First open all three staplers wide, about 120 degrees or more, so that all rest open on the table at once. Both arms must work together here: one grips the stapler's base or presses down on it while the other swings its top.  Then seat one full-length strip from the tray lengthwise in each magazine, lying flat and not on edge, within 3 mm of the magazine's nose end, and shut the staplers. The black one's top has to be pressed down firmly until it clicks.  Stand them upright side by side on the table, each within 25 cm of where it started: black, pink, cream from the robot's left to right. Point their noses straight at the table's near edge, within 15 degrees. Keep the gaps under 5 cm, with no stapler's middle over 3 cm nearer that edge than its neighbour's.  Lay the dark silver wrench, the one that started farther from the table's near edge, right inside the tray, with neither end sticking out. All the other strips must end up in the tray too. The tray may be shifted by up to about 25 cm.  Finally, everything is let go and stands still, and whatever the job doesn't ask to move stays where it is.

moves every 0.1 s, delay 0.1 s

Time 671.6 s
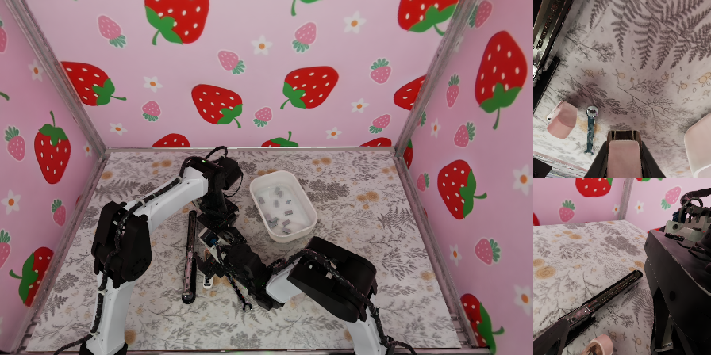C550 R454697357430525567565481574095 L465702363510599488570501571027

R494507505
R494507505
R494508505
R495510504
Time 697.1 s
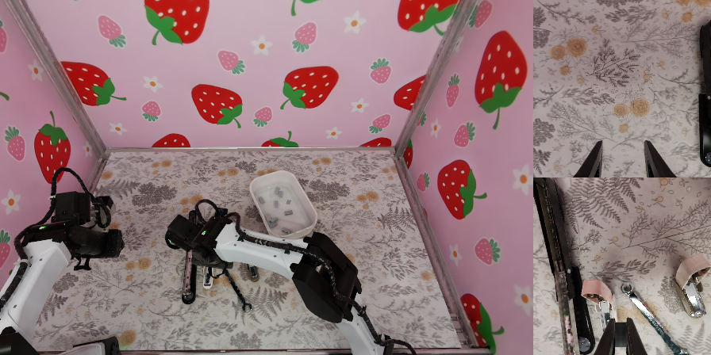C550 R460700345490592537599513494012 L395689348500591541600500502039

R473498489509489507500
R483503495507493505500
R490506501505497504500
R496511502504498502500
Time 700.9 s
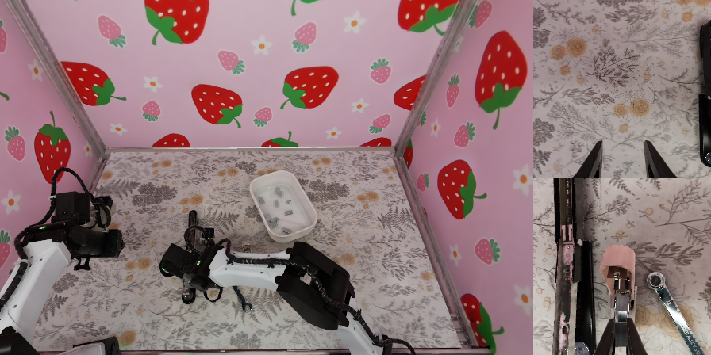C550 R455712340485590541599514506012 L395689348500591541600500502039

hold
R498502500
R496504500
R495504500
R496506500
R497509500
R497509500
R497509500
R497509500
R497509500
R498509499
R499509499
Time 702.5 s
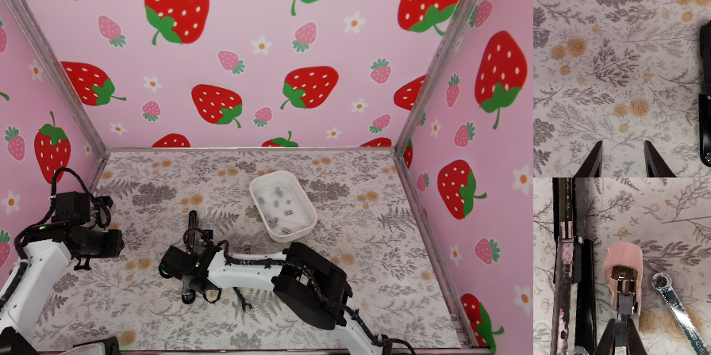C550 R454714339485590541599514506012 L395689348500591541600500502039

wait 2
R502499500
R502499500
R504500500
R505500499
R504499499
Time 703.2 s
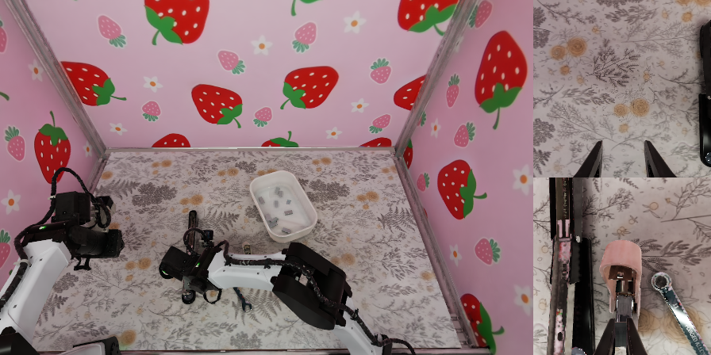C550 R454715339485590541599514506012 L395689348500591541600500502039

R503497500
R502496500
R502497499
R502496498
R502497496
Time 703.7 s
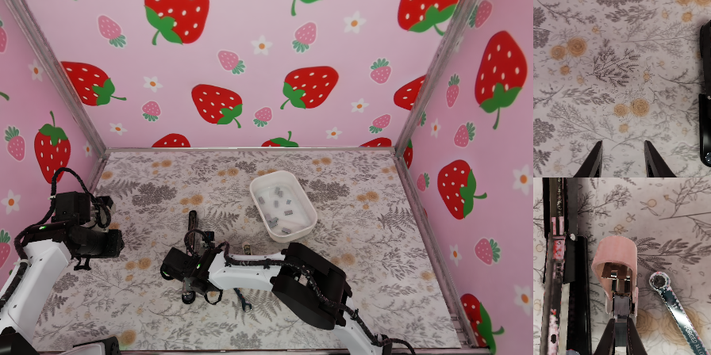C550 R455716339485590541599514506012 L395689348500591541600500502039

R501497494
R501497493
R501497493
R501497493
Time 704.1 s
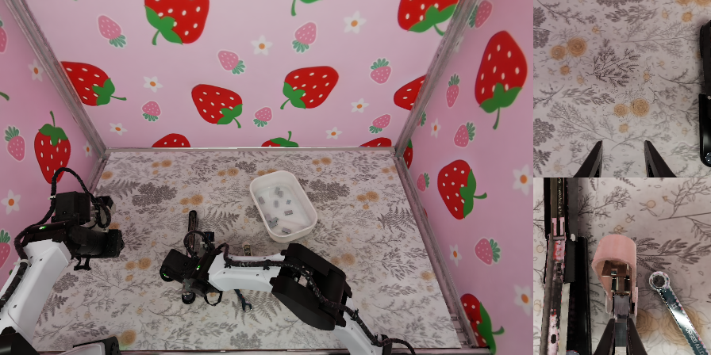C550 R455716339485589542599513505012 L395689348500591541600500502039

R501497494
R501497494
R501497494
R500496496
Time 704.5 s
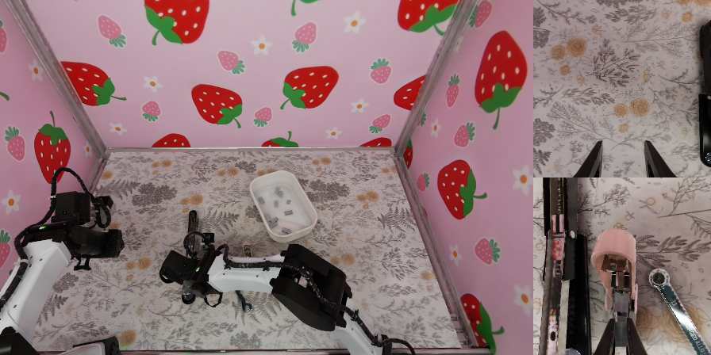C550 R455716338486589542599513505012 L395689348500591541600500502039

R500496498
R500496499
R499496500
R499496501
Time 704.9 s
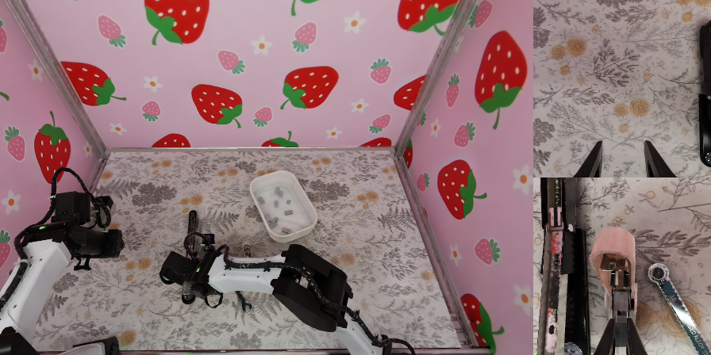C550 R455716337486590541599513506012 L395689348500591541600500502039

R499497502
R498497502
R498497502
R498498502
R498498502
R498498502
R499498502
R498498502
R499498502
R499498501
R498498501
R498498501
R499498502
R499499501
R498499501
R499499500500500500505
R501499501500500499505
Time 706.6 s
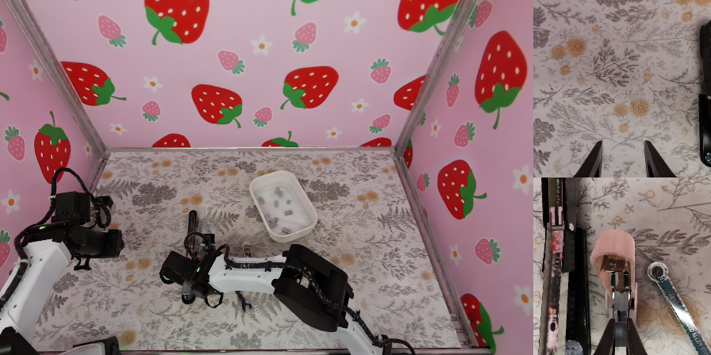C550 R455715337485590540599513506012 L395689348500591541600500502039

R502498500
R504496499499500498500
R502488499499500499500
R499479500500500500500
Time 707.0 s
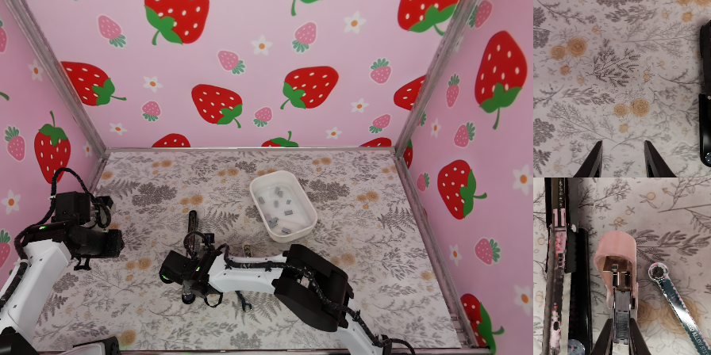C550 R455715337485590540599513506016 L395689348500591541600500502039

R498481500
R501488500
R504498499
R506504498499500497500
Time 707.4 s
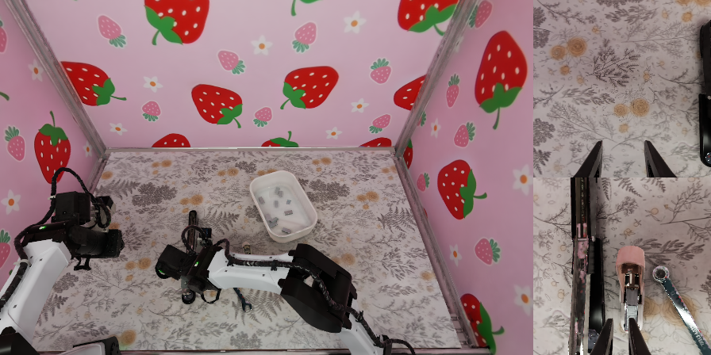C550 R453709338483589541599516506016 L395689348500591541600500502039

R504504498
R504504498
R503504498
R503503499
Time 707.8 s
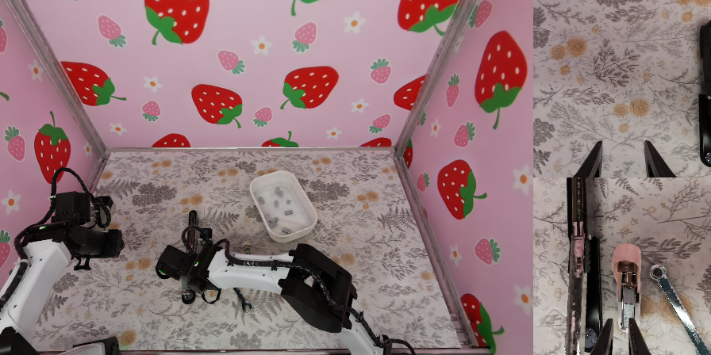C550 R454709337484590541599515506016 L395689348500591541600500502039

R502503500
R501503500
R501502500
R501502500
R501502500
R501502500
R501502500
R500502500
R500502499
hold
R501502500
R501502500
R501502500
hold
R501502500
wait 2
R505505496493499496532
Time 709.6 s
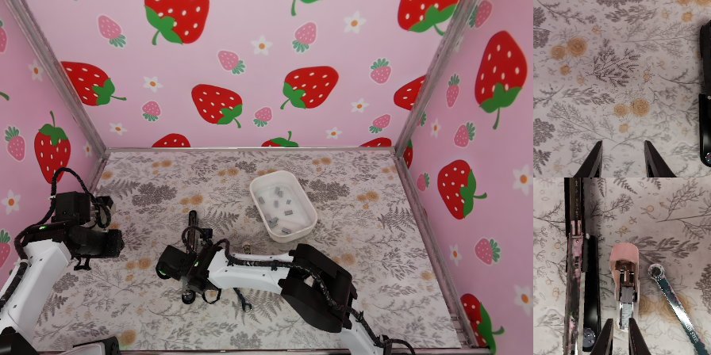C550 R455709337485590541599514506016 L395689348500591541600500502039

R510507491486498492532
R511507488479498489516
R511505489475498488500
R511504490473498488500
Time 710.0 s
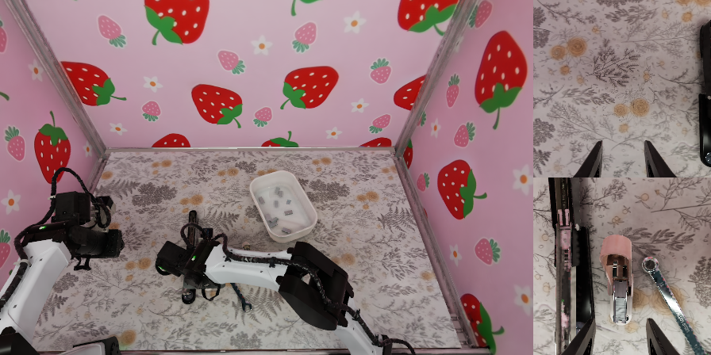C550 R456709337491595529600508504047 L395689348500591541600500502039

R513504488471497487500
R512502488471497487500
R512501488471497487500
R507502496479498491500
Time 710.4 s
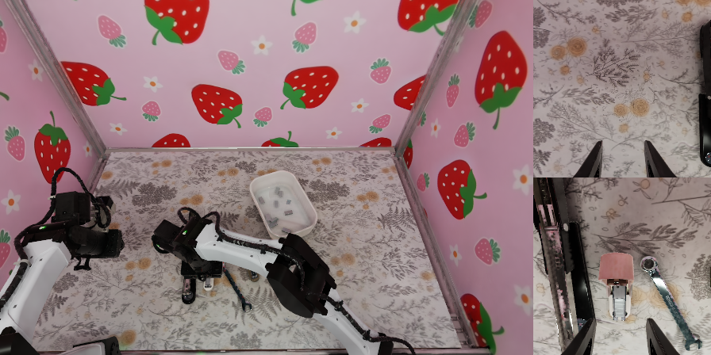C550 R456709338498599510600502503047 L395689348500591541600500502039

R503503502486498495500
R502503502491498497500
R502503504493498498500
R503503506493498498500
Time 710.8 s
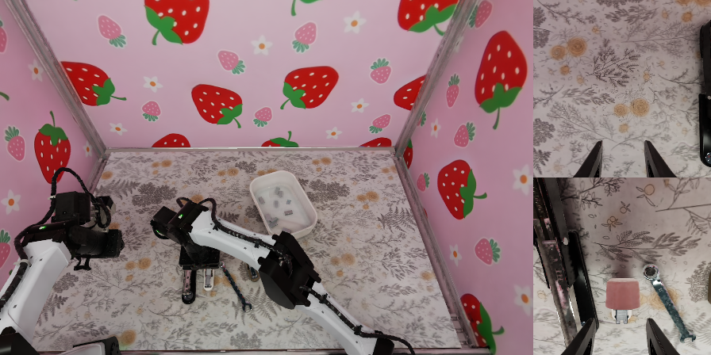C550 R454708342501600501600499503047 L395689348500591541600500502039

R504504504494499498500
R504505504495499499500
R504505502495499499500
R500504502496499500500
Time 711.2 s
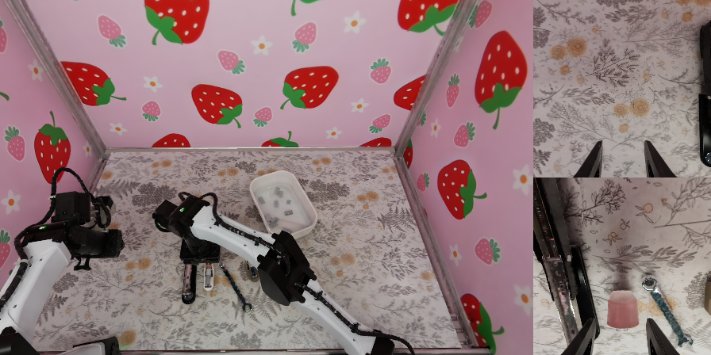C550 R455709346501600500600499503047 L395689348500591541600500502039

R499505503496499501500
R500505502496499500500
R501505502496499500500
R500504503496499500500
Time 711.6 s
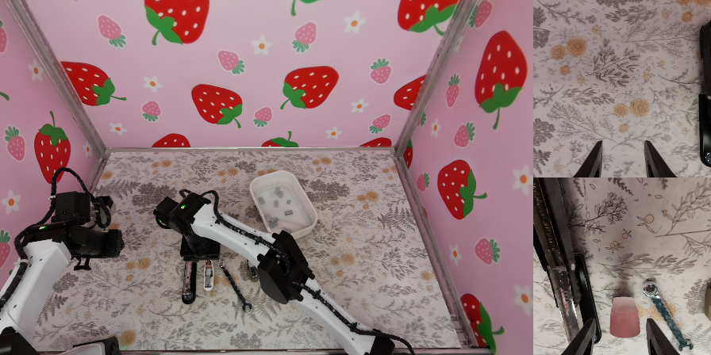C550 R454709348499600500600501503047 L395689348500591541600500502039

R501505501495499499500
R502505499495499499500
R504505495495499498500
R506505492494499497500
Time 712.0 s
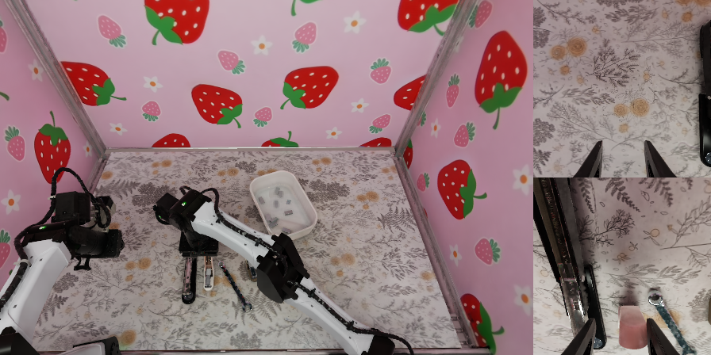C550 R452709350498600501600502503047 L395689348500591541600500502039

R505505493495499498500
R503504494495499499500
R503504494496499499500
R502502496
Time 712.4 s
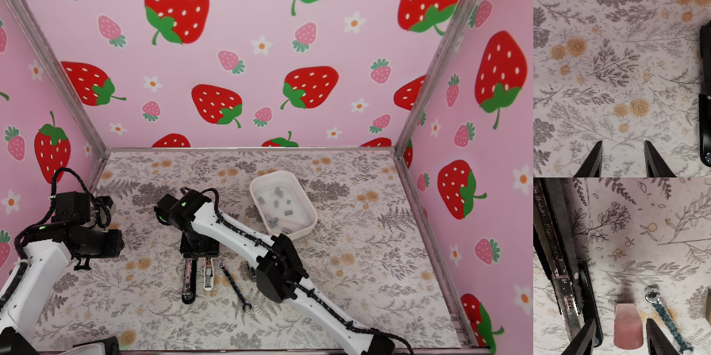C550 R453709349500600498600500503047 L395689348500591541600500502039

R501502498
R501501499
hold
hold
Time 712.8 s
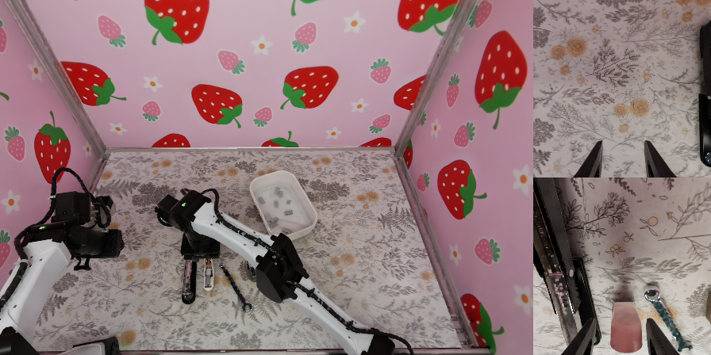C550 R454710348500600496600500504047 L395689348500591541600500502039

R493498512507502503468
R486497523513504507468
R487492520519504506483
R489486514524504505493
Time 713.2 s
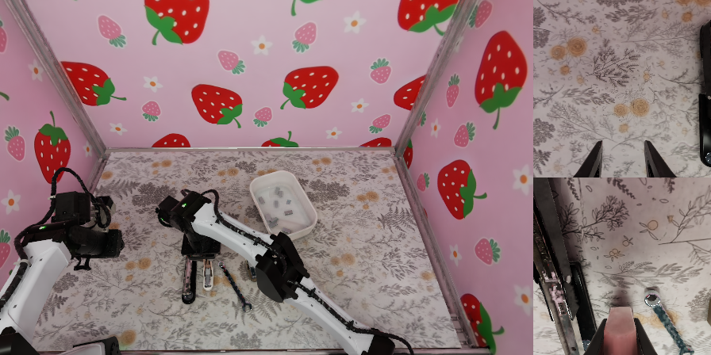C550 R454712349500600498600500503023 L395689348500591541600500502039

R490484510529504504493
R490481506531503504493
R490479505531503505490
R490478506531504505490
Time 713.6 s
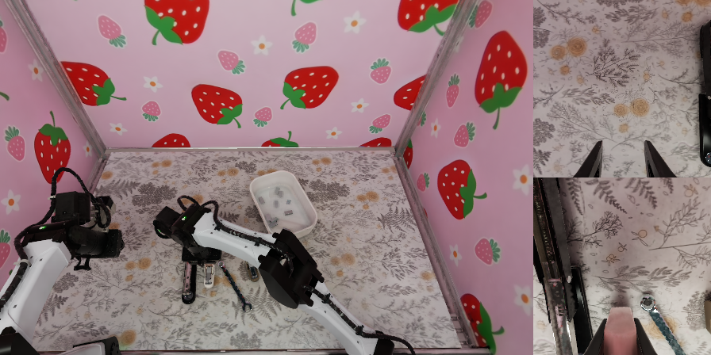C550 R455711348501598521600498503022 L395689348500591541600500502039

R490479508532504506490
R491478508532505506504
R493479506532505506500
R493478505532505507490
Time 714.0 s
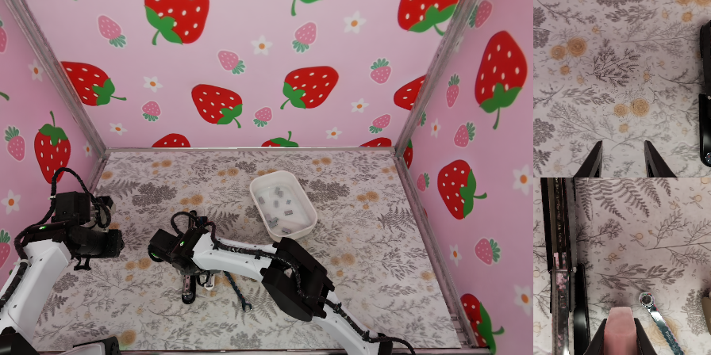C550 R455710346501590544600497503022 L395689348500591541600500502039

R494479504532505507490
R494479504532505507504
R494479503531504507500
R494479502531504507490
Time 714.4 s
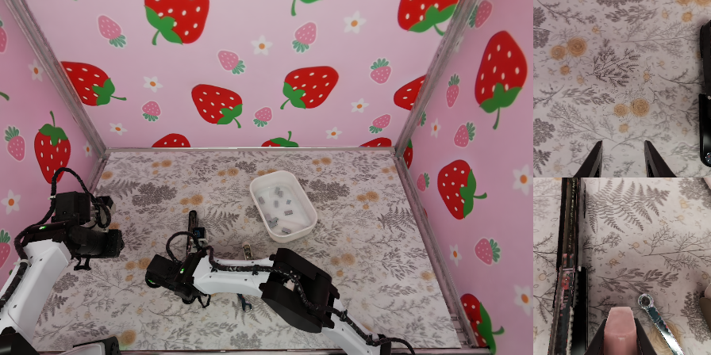C550 R455710344501577564600497503022 L395689348500591541600500502039

R495483500525504506490
R496486499519503505504
R497488499514502505500
R498490500512502504490
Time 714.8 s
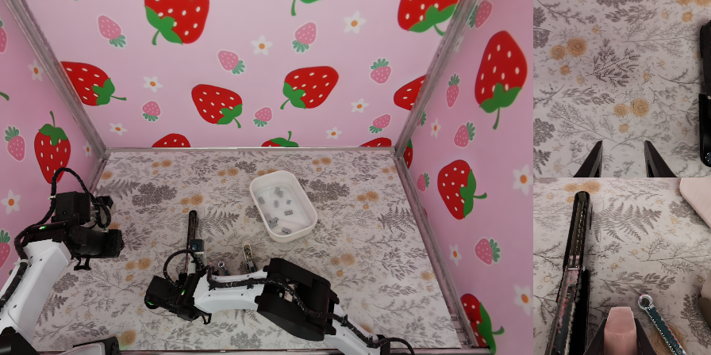C550 R455710343500564576600496503022 L395689348500591541600500502039

R498492498510502503490
R499493498508501503504
R499494498507502503500
R499496499506502503490
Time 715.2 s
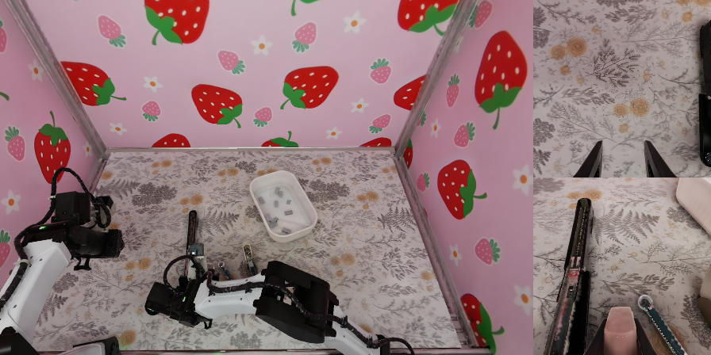C550 R455710342500560580600497503022 L395689348500591541600500502039

R499498499505501502490
R499499500505501502504
R499499500504501502500
R499498499503501501490
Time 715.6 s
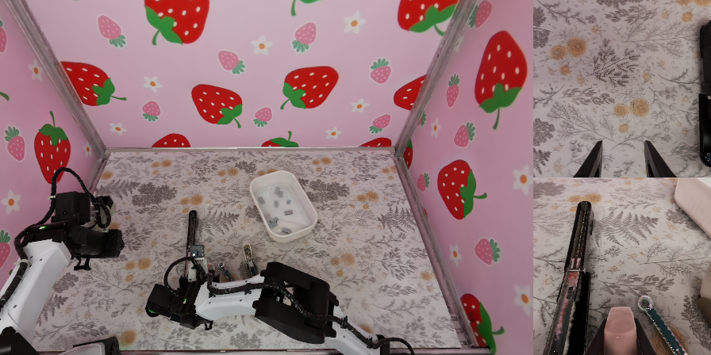C550 R455710342500558581600497502022 L395689348500591541600500502039

R499498499503501501490
R499498499503501501504
R499498499503501501500
R499499499503501501490
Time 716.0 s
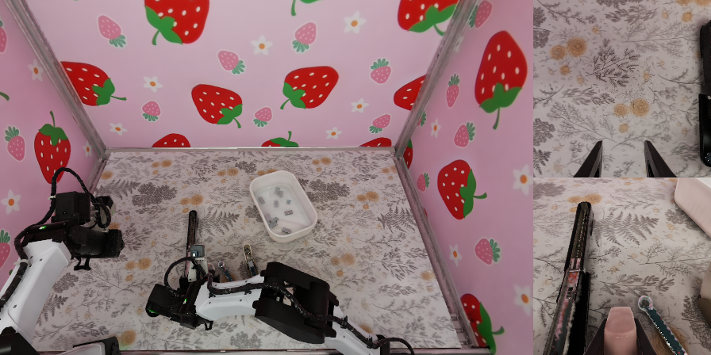C550 R455710342500558581600498502022 L395689348500591541600500502039

R499498499503501501490
R499498501503501501504
R500499502
R500499503502501501490
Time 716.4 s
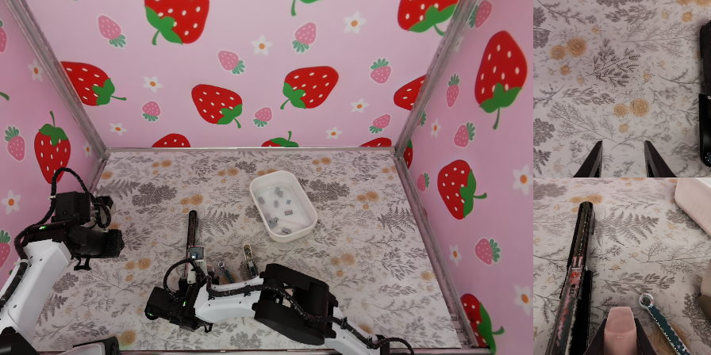C550 R455710341499557582600498502022 L395689348500591541600500502039

R500499502
R500499501501500500504
hold
R500499501500500500490
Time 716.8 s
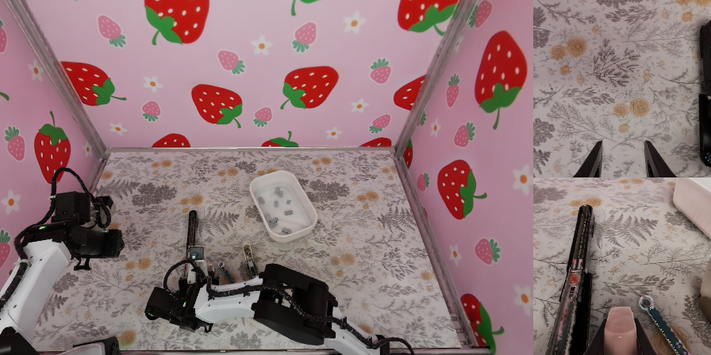C550 R455709342500556583600498502022 L395689348500591541600500502039

hold
R500500500500500500504
R500500500500500500527
R500500500500500500526
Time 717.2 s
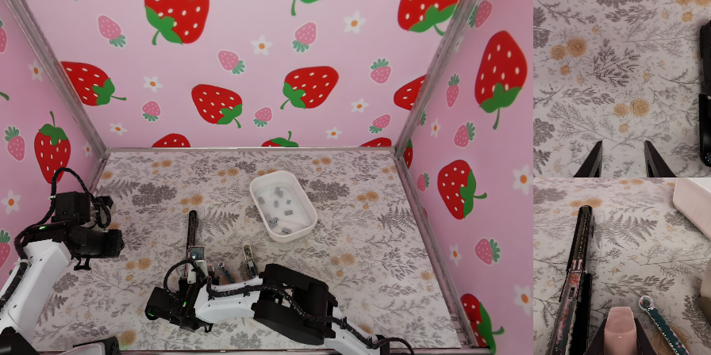C550 R455709342500556583600499502027 L395689348500591541600500502039

R500500500499500500516
hold
hold
hold
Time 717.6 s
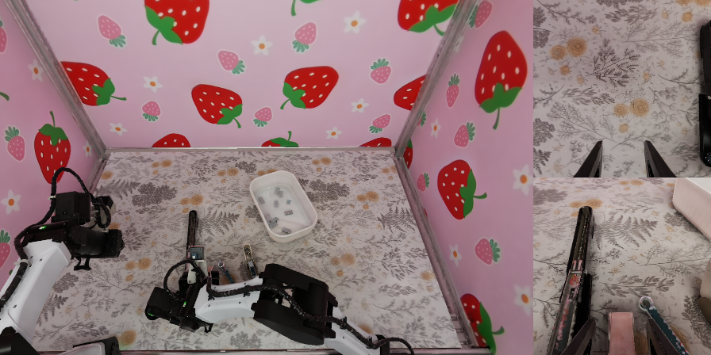C550 R455709342500556583600499501047 L395689348500591541600500502039

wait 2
R502484496496500503500
R504468493494500505500
R503469488489499504500
R500471487486499505500
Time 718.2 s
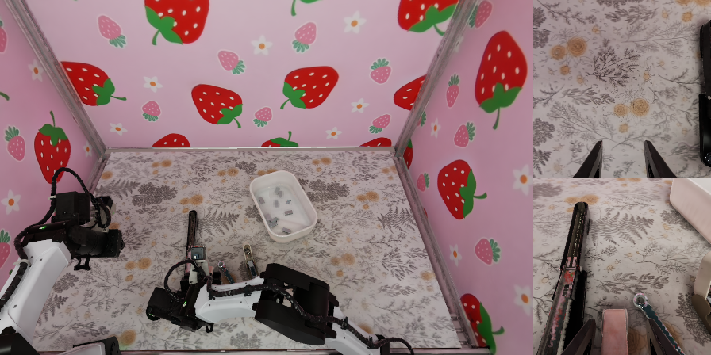C550 R457708341501558581600496501047 L395689348500591541600500502039

R497479488486499504500
R496488487484500502500
R496491486483500501500
R496491489486500502500
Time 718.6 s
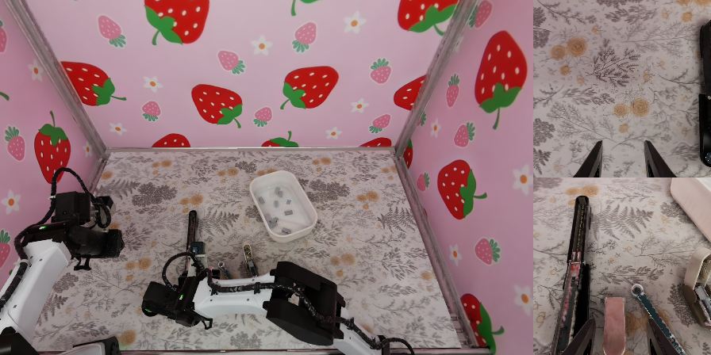C550 R456703337500568573600498502047 L395689348500591541600500502039

R496495490486500501500
R498498491485500500500
R496497494488500500500
R497500496492500501500
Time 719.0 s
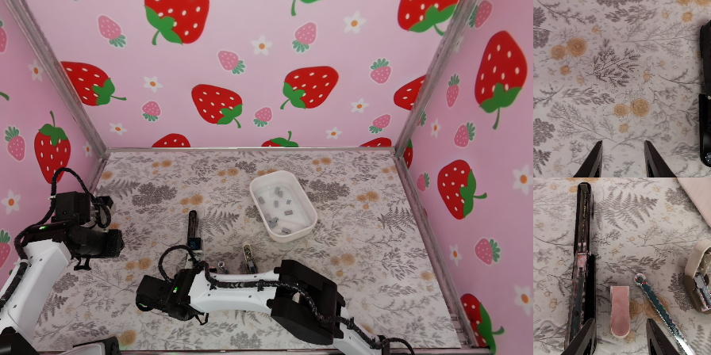C550 R455701335500575566600499502047 L395689348500591541600500502039

R500504496494500500500
R500505496496500499500
R499504497496500500500
R498503498497500500500
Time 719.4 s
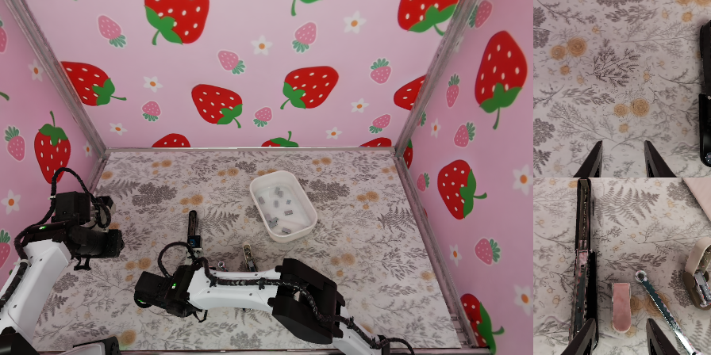C550 R455701335500577563600498502047 L395689348500591541600500502039

R497501499
R497499500
R498498500
hold
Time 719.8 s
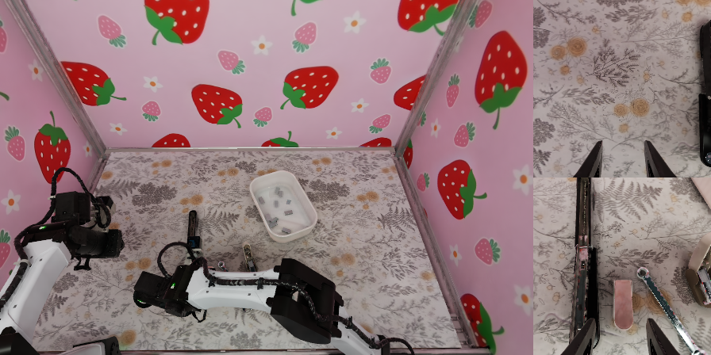C550 R454702334500579562600499502047 L395689348500591541600500502039

hold
hold
hold
R499502502500498501460
R497504503501497502460
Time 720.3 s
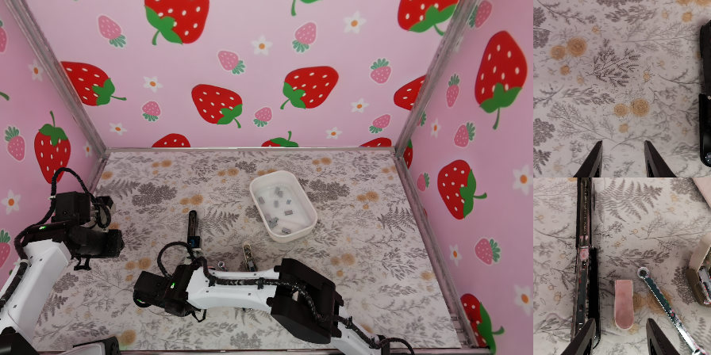C550 R454702334500579561600499502037 L395689348500591541600500502039

R499506504501497503480
R501509503501497503500
R504512501501497501500
R503511499
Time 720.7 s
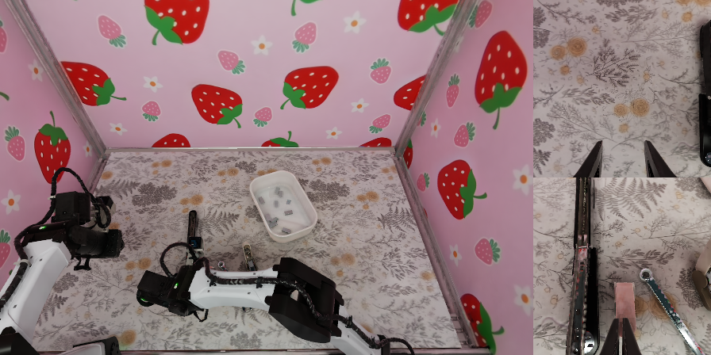C550 R454705335499579562600500503005 L395689348500591541600500502039

R503509498500498501500
R502506497
R504507497
R506509496500498499500
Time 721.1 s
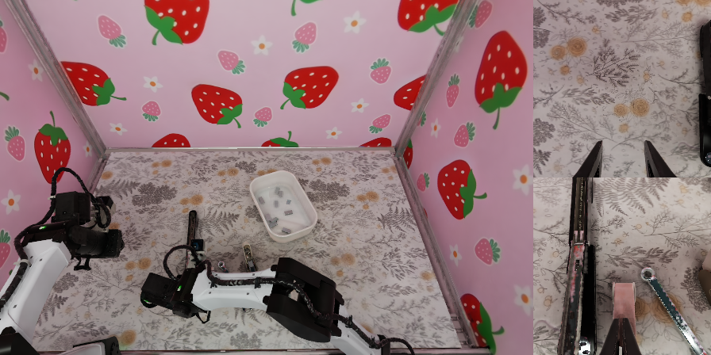C550 R454708336497578562600501503005 L395689348500591541600500502039

R508510496
R508509495500498497500
R508509495499498497500
R507508495
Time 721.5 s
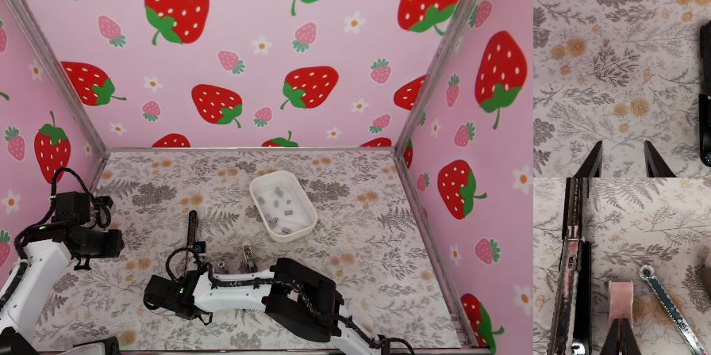C550 R455710335498579562600501503005 L395689348500591541600500502039

R507508495
R507508495499498498500
R508508495499498497500
R508508494499498497500
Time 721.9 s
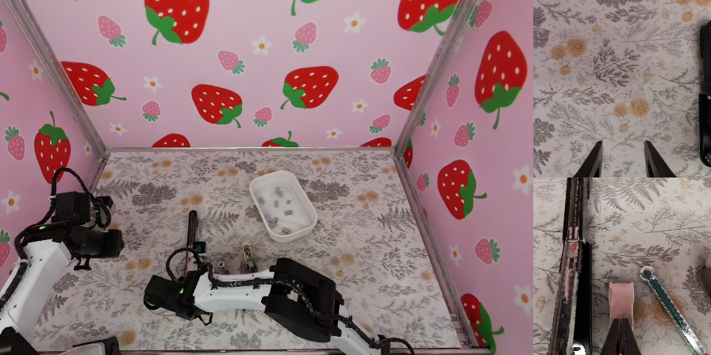C550 R455710336497578563600501503005 L395689348500591541600500502039

R508508494498498497500
R508508494498498497500
R507507495498498497500
R507507494498498497500
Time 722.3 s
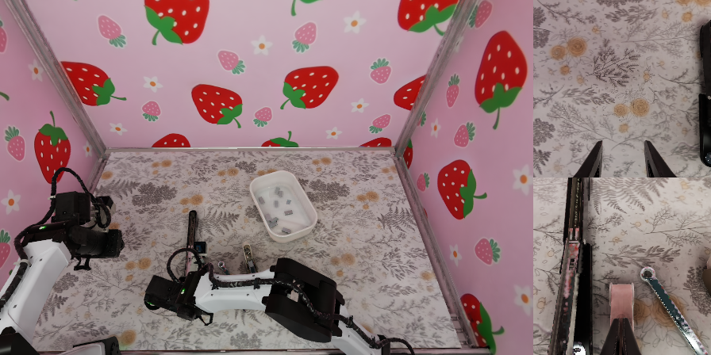C550 R455710336497578563600502503005 L395689348500591541600500502039

R508507494498498496500
R502489498499498500500
R496471502500498503500
R496472502500498503500
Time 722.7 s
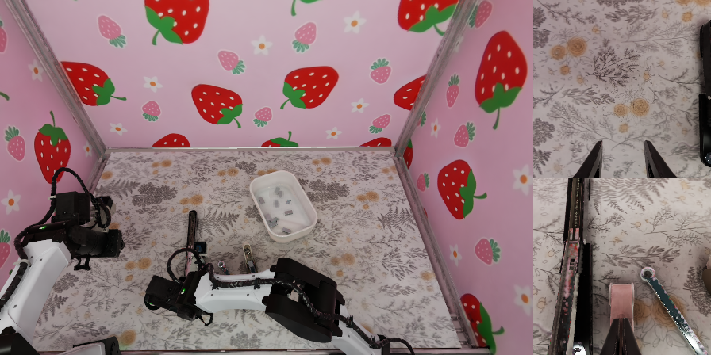C550 R455710336497578563600502503005 L395689348500591541600500502039

R495473501500498504500
R499457502498493501519
R503440503496488496519
R506438509494483494511
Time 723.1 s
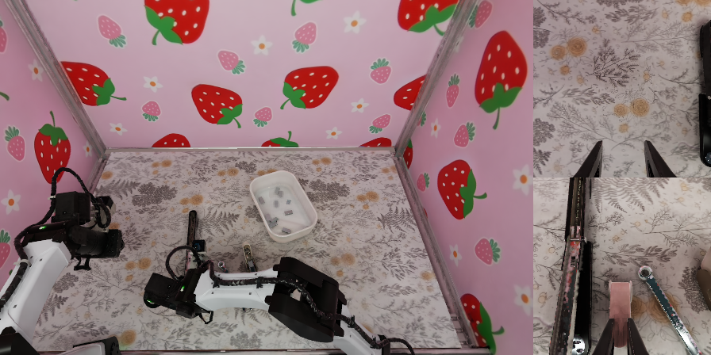C550 R456707335497580560600499506018 L395689348500591541600500502039

R510446513493479493500
R520467516491477488500
R525482517490475485500
R526488518490474485500
